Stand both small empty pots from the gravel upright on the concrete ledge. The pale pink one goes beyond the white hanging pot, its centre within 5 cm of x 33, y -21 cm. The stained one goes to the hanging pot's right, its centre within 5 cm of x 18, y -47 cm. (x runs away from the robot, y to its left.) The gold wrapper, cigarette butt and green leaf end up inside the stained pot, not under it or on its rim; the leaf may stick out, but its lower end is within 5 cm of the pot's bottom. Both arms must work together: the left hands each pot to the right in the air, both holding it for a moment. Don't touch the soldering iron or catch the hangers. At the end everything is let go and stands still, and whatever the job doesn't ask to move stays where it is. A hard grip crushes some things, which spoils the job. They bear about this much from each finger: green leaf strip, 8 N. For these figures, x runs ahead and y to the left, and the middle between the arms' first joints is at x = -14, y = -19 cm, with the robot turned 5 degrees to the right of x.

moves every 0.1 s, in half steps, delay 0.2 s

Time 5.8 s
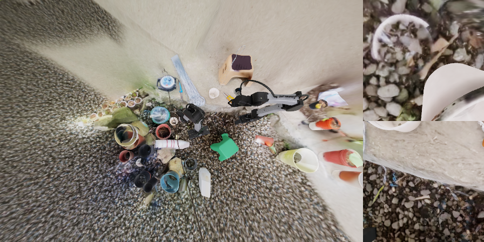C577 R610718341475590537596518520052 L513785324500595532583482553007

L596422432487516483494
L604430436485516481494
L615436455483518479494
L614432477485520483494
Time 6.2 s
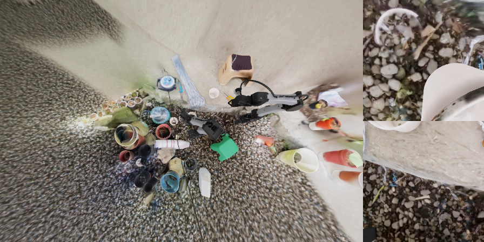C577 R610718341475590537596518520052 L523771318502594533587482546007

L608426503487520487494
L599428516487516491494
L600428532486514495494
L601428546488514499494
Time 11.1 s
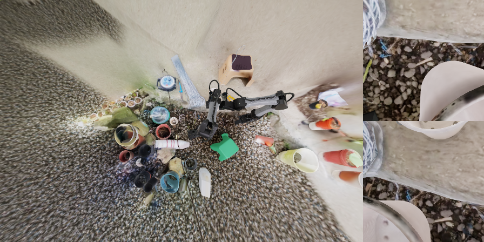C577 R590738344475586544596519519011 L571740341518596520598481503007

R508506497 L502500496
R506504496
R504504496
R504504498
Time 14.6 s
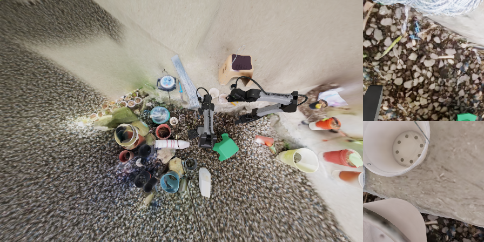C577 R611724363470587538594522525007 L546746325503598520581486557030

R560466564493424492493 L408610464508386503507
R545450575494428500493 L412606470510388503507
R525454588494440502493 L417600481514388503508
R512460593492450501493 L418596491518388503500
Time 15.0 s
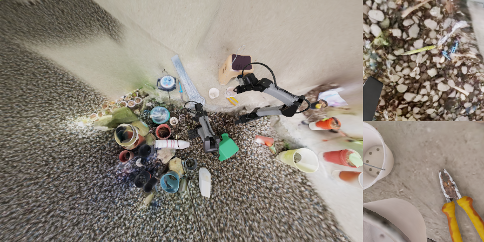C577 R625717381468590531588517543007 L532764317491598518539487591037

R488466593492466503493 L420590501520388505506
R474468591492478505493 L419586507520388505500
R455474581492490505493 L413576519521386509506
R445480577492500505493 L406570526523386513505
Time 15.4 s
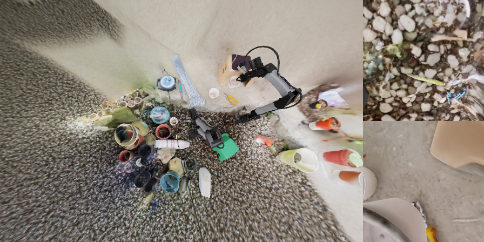C577 R624710402466590528584516552007 L522780314483598511487487598045

R432492566490504507493 L390566533517386519506
R426504559488510505493 L373560538513388521500
R411524542488508503493 L359556545508398525500
R402542532488504503493 L364558529501408522500
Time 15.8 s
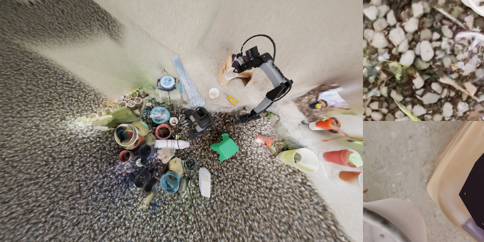C577 R616707416466589530586517549007 L510792315479598500445488583051

R393568519488496501493 L402558502495430516500
R385586519490490501493 L437558480491446509500
R381608511492480501493 L478540469490464503500
R377618508494470506493 L498524468490476499500
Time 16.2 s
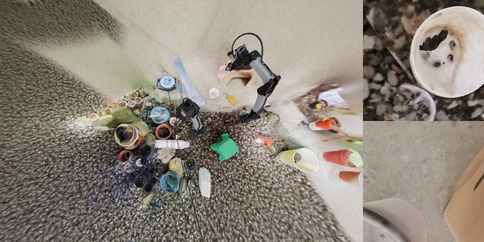C577 R600716422467590527586517548007 L489801323470595494421479558051

R394616501497464508493 L506510472492484499500
R408606500499462510493 L510508473492488499500
R432582494501464510493 L510508473492488497500
R449572487499466510493 L512508473492488497500
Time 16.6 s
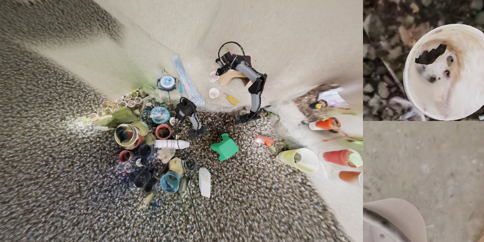C577 R585735423466592520580517558007 L488803323469595491418478554051

R465552484497474508493 L512510475492490497500
R473536484496480508493 L513508479494494496500
R477524485496484508493 L511506483494498496500
R481520481494486508493 L509502489
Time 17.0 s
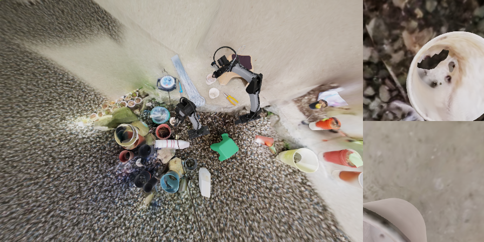C577 R581742424463591520574516565007 L488804320470595488416479550051

R483522479492488505493 L504502494
R485522477492488505493 L504500498
R487516481492490503493
R491514487494494504493
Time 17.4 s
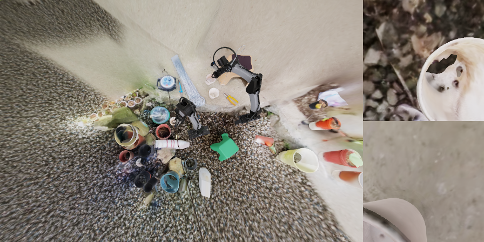C577 R580743423461590517572518568007 L489804319471595487416481550051

R494506494
hold
hold
hold
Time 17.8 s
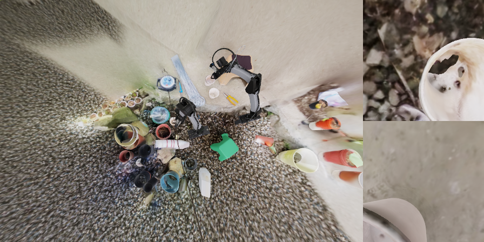C577 R579744422459590514570521569007 L489804319471595486415481550051

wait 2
R504522498496502496493 L494518500502498500500
R506544496493502492493 L490534497502496500500
R506554496491502491493 L484550497502494500500
R506554496491502491493 L476552504504494504500
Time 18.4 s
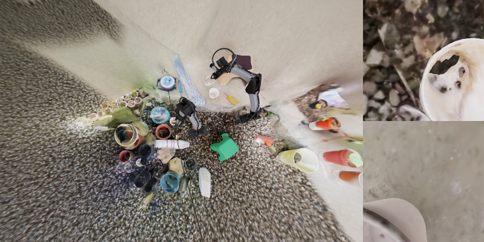C577 R579747421460591513570521568007 L490808317473595484415484549051

R506536498494502494493 L467548514508494506500
R504522498496502496493 L467546516508494506500
R504516498 L469538514508494506500
R504516498 L473532512508496506500
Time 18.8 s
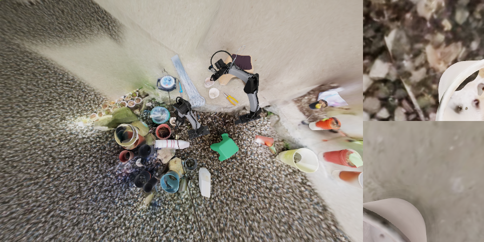C577 R579752421462592510570521568007 L488815316474595483413484547051

R504516498496502496523 L479518511506498506460
R504516498496502496523 L483508509506498504460
R504516498496502496518 L485502509504500504467
R504506500 L487502509504500504488
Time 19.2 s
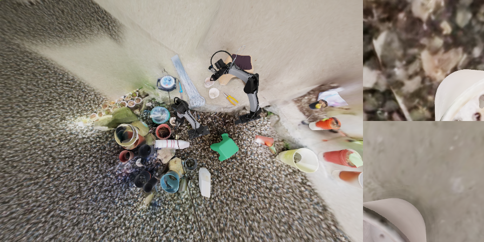C577 R580753421463592510570521568029 L487819317473595484413483546012

R502494502 L496502506502500500495
R502490502 L498504504
R502488502 L498504504
R506476502 L504474504
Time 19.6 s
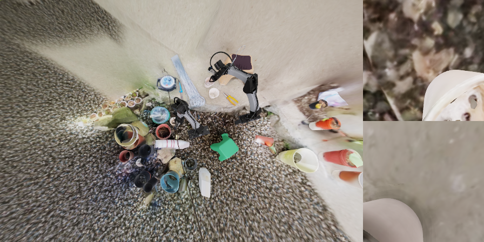C577 R580755421464593508571522567029 L485819317471594484413481545005

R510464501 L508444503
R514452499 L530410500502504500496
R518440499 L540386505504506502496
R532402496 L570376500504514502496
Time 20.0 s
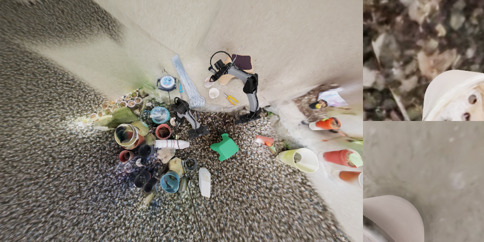C577 R581754420465593507571522567029 L488810315472595484413482546002

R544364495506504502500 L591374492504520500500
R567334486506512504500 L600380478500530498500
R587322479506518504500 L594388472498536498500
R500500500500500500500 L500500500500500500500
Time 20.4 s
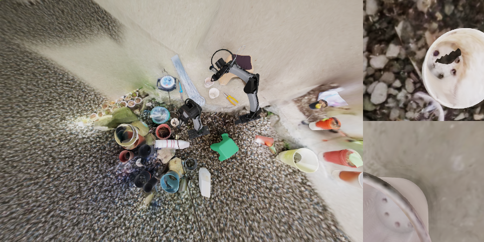C577 R584743418466594506572522566029 L500791316467594491420477556000

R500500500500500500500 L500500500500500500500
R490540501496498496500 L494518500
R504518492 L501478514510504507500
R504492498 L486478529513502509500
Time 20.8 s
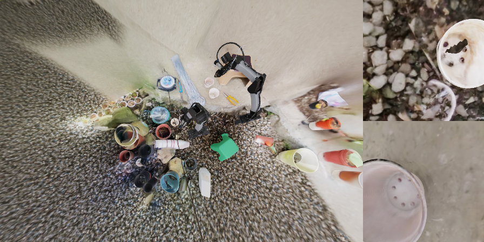C577 R587736419465593509574522564029 L505789312469595489422482560000

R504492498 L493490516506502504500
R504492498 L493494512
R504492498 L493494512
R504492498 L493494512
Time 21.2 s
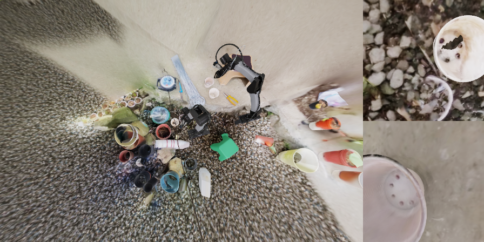C577 R587737419465593508574522564029 L504787315467594493423477560000

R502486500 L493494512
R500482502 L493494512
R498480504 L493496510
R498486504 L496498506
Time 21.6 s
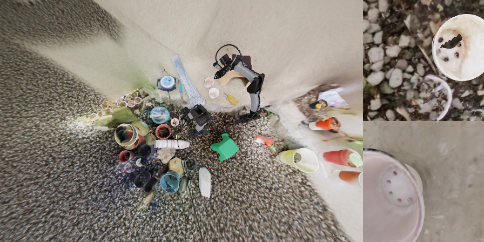C577 R588737418466594508574521564029 L503787315466594494423477560000

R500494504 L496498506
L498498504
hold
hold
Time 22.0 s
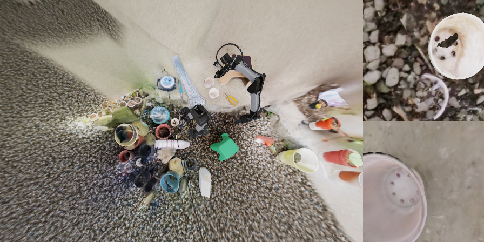C577 R587735418465593509574521564029 L503787316466594495424475559000

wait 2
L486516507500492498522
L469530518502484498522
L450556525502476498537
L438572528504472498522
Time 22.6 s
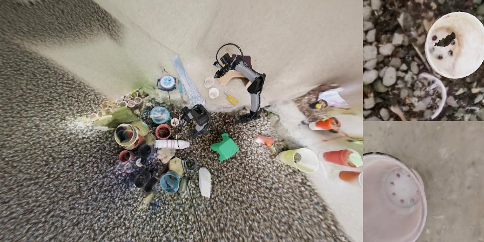C577 R587735418465593509574521564029 L500789318466594493422476558026

L444572523506474500520
L455562517506480500510
L478538507506488500505
L492522499504492500500
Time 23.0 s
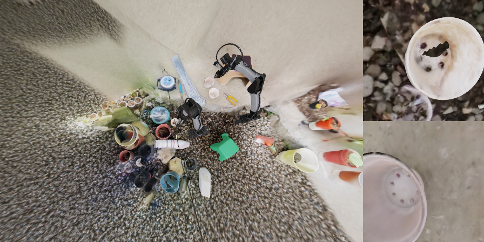C577 R587735418465593509574521564029 L492798322467594491417476550051

L502512494502494498500
L505512490500494496500
L509514487498494496500
L509514487498494496500
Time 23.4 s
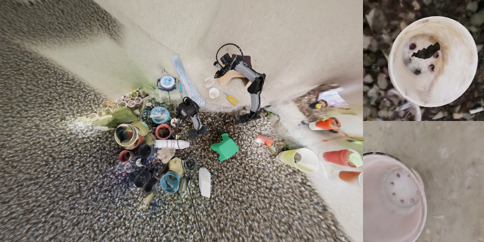C577 R587735418465593509574521564029 L490799323466594492417473548052

L509512489498496496500
L507508490
L504504494
L504504496
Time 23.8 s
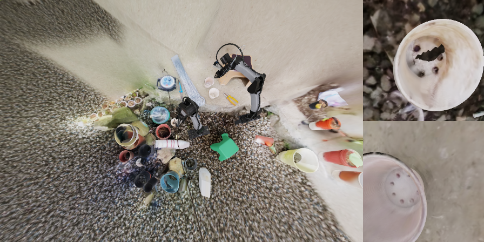C577 R587735418465593509574521564029 L490801322467594491415474547052

L506504496
L506502498
L504502498
hold
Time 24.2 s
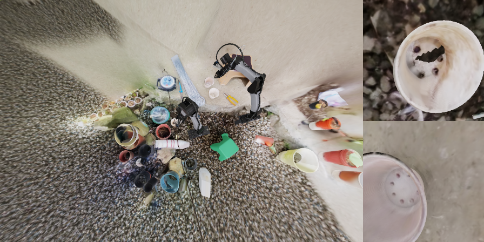C577 R587735418465593509574521564029 L490801322467594491415475546052

hold
L501516492498498498500
L501534482494498496500
L500548476492498494500
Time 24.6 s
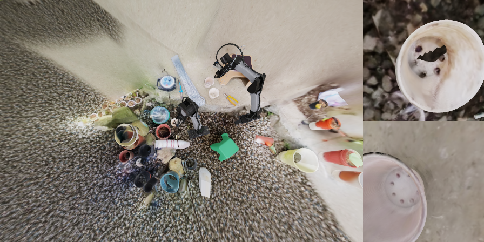C577 R587735418465593509574521564029 L491802321468594490415476546052

L493548480494498496500
L483546491
L476546498500502502500
L474548502
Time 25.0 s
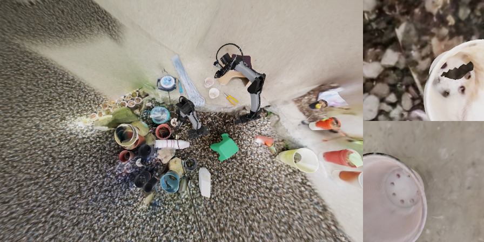C577 R587735418465593509574521564029 L493810316473595484412482544052

L472548504504504504500
L474540506504506504500
L478532505504506504500
L479516511504506504500
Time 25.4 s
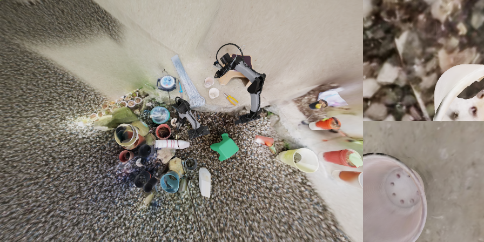C577 R587735418465593509574521564029 L491819313474595483412483544052

L483506511504504504500
L487500509502504502460
L492500507502504502460
L494500506500504502467
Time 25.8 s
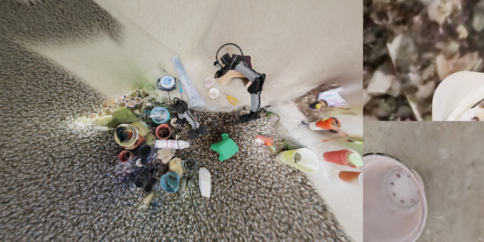C577 R587735418465593509574521564029 L489821314472595485412482544023

L496500504500504502487
L498500502500502500494
L500500502498502500495
L500500502498502500495
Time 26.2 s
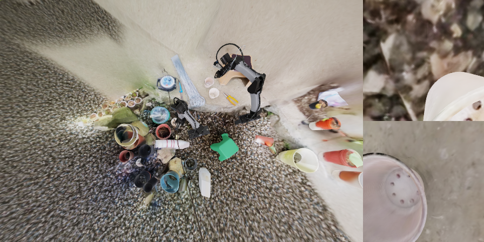C577 R587735418465593509574521564029 L488821315471595486413480544006

R517480491496502496500 L504470500
R535460484493506492500 L506438500498504500495
R564434466489508487505 L526400498500510500495
R589422450485508481505 L542374501500514500495
R609426429485508481505 L570364496500524500495
R611416417493504486500 L591366488496530498495
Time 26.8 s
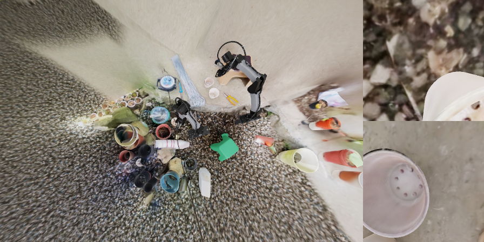C577 R593729415469595506576521562034 L492805314470595488415479548006

R604422400498502494500 L593376482496536498495
R593440396504500500500 L590386474492540496495
R575466391506502506505 L576400465488550495495
R557482393509504513506 L569406454484562493495
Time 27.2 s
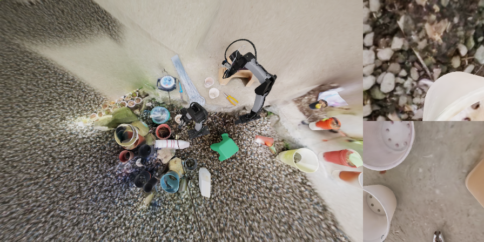C577 R609719400473596503577520560037 L504783316464593500428473563006

R535490388515506519506 L553420447481574491495
R519490383518508525500 L543432447477584491495
R498494372520506529500 L535450450475590490495
R486496371522506533500 L530454462479594491495
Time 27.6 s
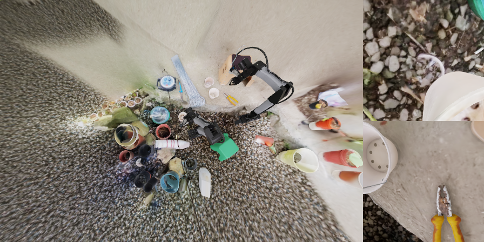C577 R617720383469595507577521560043 L509770313464593510449472581006

R471504384524502530505 L523452481486598493495
R460510399527500524505 L520450495492602496495
R437518418525498516505 L526454506496606498495
R424526431525498510500 L527456512500610500495
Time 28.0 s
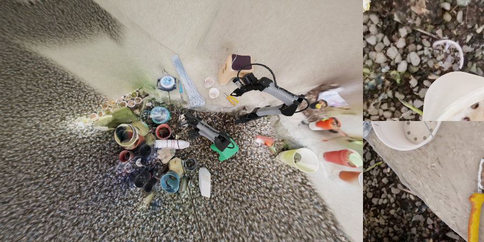C577 R613721357456588514569523569048 L513763307474595516488481597006

R407534444522502505500 L535458520504616502495
R397540453518506503500 L542460527508620504495
R386548465512514503500 L555468542510620505495
R380544468508518504500 L563476550510616507495
